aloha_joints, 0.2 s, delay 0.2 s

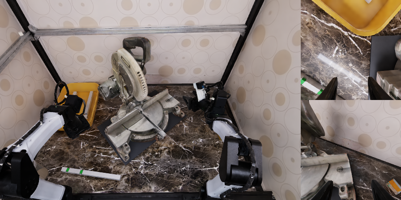R joints -9 89 53 17 -37 -12, 455 -273 218, 83 49 -27, 50 -86 -1, 61. L joints -7 85 66 -59 -4 -46, 299 279 131, 21 4 -98, 62 -78 10, 51. Camera -129 -65 882, 64 0 -77, -1 -100 -1
[-0.122, 1.485, 1.160, -1.033, -0.071, -0.797, 0.53, -0.153, 1.556, 0.917, 0.296, -0.652, -0.212, 0.64]

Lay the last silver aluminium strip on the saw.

[-0.226, 1.354, 1.068, -1.169, -0.092, -1.175, 0.52, -0.153, 1.556, 0.917, 0.296, -0.652, -0.212, 0.64]
